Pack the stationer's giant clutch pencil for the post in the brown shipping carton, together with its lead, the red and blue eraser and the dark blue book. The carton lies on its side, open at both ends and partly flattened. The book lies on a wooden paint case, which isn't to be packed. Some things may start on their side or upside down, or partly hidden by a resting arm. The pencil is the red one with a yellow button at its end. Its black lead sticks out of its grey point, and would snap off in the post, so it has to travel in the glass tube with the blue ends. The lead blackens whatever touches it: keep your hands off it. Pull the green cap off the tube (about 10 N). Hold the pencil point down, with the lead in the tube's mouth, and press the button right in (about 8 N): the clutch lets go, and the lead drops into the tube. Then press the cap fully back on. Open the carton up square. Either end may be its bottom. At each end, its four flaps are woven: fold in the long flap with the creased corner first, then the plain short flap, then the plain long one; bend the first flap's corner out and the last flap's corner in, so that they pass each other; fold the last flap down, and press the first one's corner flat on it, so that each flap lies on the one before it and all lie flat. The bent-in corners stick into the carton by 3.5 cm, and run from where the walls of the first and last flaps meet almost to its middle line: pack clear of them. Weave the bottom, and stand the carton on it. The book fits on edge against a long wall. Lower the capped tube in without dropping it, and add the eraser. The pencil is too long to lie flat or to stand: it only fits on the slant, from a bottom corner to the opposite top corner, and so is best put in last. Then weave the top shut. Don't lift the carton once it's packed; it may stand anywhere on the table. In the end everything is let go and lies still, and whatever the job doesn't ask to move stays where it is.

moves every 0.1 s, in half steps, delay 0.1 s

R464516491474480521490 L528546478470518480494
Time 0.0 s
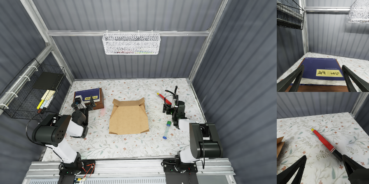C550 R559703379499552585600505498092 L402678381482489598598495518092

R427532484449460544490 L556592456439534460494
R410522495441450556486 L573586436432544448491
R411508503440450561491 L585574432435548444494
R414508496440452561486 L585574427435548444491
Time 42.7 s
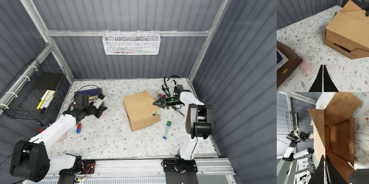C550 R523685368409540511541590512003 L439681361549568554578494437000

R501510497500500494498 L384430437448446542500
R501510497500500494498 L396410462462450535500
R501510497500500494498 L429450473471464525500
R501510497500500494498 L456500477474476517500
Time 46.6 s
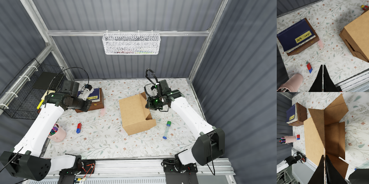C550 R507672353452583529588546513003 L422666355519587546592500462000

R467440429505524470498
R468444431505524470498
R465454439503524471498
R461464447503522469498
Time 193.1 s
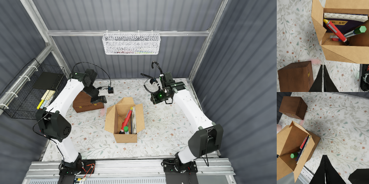C550 R520667364459584534584521550000 L445674364543590502506499400000

R604498475517510463500 L514550498510500504500
R562498482509506475500 L510538498512496504500
R531496492505500485500 L509526496512494504500
R521498494502500488500 L512522493510494503500
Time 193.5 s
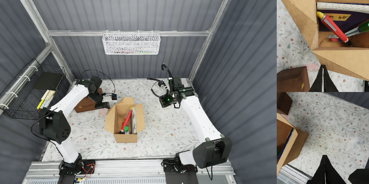C550 R534667361474586544589503546000 L449685361543590500503499400000

R517498493501500491500 L514522475502500506500
R516498491501500493500 L512522461497504508500
R514498492500500494500 L485498478496502506500
R514498492500500494500 L456470503498498505500
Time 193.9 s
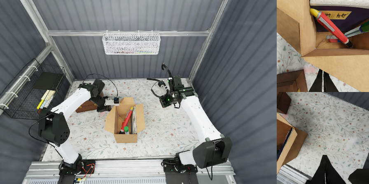C550 R534667361475586544589502546000 L451689357541591498501498400000

R514498492500500494500 L438442495499494503500
R514498492500502494500 L431428478
R514498492500502494500 L439430449501496502500
R514498492500502494500 L447418437506498500500
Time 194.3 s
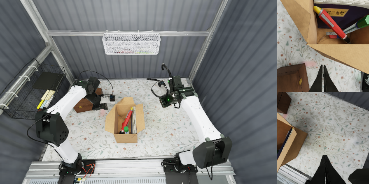C550 R534667361475586544589502546000 L444683357540592499504497400000

R514498492500502494500 L464434454508500499500
R514498492500502494500 L477460470
R512496493 L488486486
R509496494 L491496493
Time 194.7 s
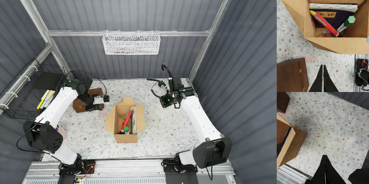C550 R535668361477587543589501546000 L440674351541591502503500400000

R507494495 L492494497
R506492498 L492494497
R504492499 L493494499
R504492499 L493494499
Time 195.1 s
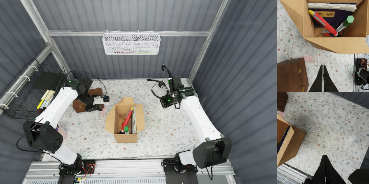C550 R536668360478588543589500546000 L439674350541591501503499400000

R504492499 L493494499
R504492499 L493494499
R504492499 L493494499
R504492499 L493494499
R504492499 L493494499
R502492499 L494494500
R502494499 L496494500
L497494499
L498494501
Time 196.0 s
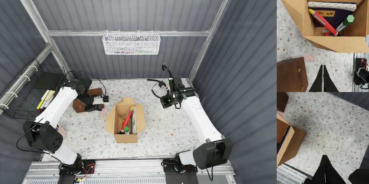C550 R536667360478587543589500546000 L439674350541591501504499400000

L498494501
L498494501
L498494501
L498494501
L498494501
L498496501
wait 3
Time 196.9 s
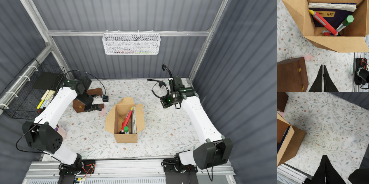C550 R536667360478587543589500546000 L439673350541591502504500400000

L494486464501496502500
L486472428503494501500
L493478412504494500500
L501498416504494500500
L517542450496494501500
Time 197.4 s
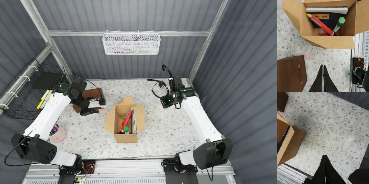C550 R536667360478587543589500546000 L437667339543590509505507400000

L529574480493494503500
L533586497489492504500
L532582500490492506500
L540550503493492505500
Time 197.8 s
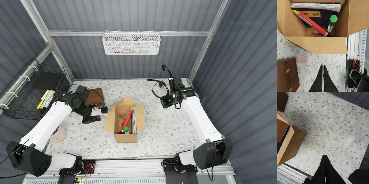C550 R536667360478587543589500546000 L441677333542591502505501400000

L548522507495494504500
L552500511497492503500
L552490516499492503500
L554484521501492502500
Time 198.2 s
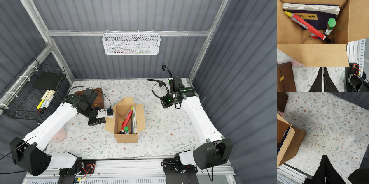C550 R536667360478587543589500546000 L449678332541591501504499400000

L558484522503492501500
L563494522503492501500
L565500523503492501500
L566512525503492501500
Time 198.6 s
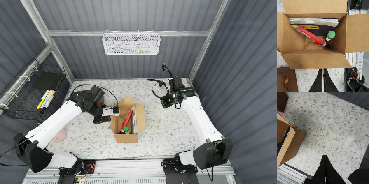C550 R536667360478587544589500546000 L456674333542591502504501400000

L567520527504494499500
L565532528504494499500
L561540527504496499500
L549552521503496501500
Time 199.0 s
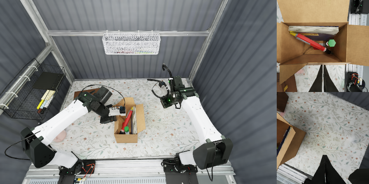C550 R536667360478587544589500546000 L464676334542591502504500400000

L538562513499496503500
L514560497493494509500
L496552484486494514500
L495502476488492513500
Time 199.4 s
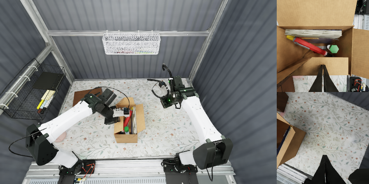C550 R536667360478587544589500546000 L468680334542591502504500400000

L497458471491490510500
L509428458498488505500
L520414453504486500500
L518446422503486501500
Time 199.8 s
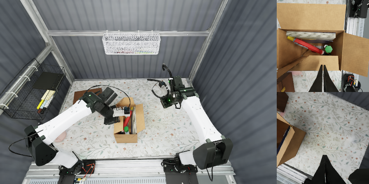C550 R536667360478587544589500546000 L470670329541591502506500400000

L515474399500486504500
L522494388499488503500
L529506389500488500500
L539526409502492499500
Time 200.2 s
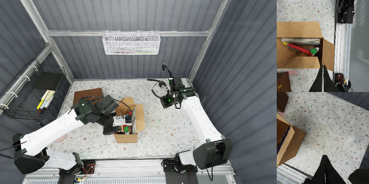C550 R536667360478587544589500546000 L474664309543590501503500400000

L547538429503494497500
L544562465503494501500
L536576488501496504500
L527564519501494504500
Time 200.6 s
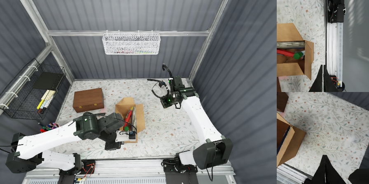C550 R536667360478587544589500546000 L478671297541591498499499400000

L523546542503494503500
L523522558504494500500
L519510563
L519498563
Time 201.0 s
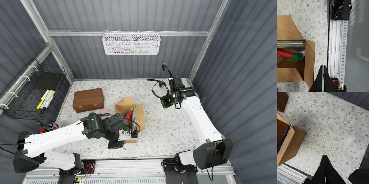C550 R536667360478587544589500546000 L478676303539592500504498400000

L521490563504504494500
L513496566505504496500
L508506563506504498500
L508518562506504498500
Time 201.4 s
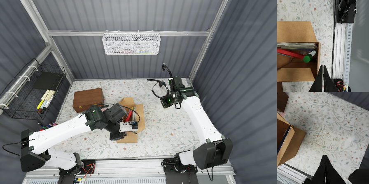C550 R536667360478587544589500546000 L479674313542591501504499400000

L508524562506502498500
L512534558
L517544553506502498500
L513558542503502501500
